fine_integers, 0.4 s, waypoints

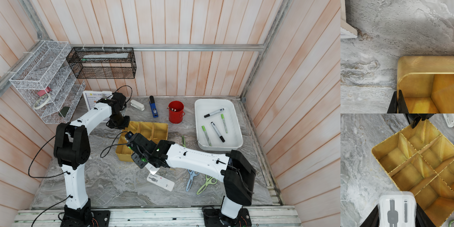R 235 73 163, 46 41 -78, 72 -69 6, 46. L 439 200 73, 19 -3 -98, -9 -100 1, 3. Camera -124 -59 878, 64 -1 -77, -1 -100 0
23529,7285,16293,-25551,-11119,-9209,4639,43885,19950,7349,31039,-1424,2969,283

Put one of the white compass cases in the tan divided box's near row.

30355,11866,20852,-24925,-3404,-13556,3234,43281,19743,6953,31216,-1586,2703,0
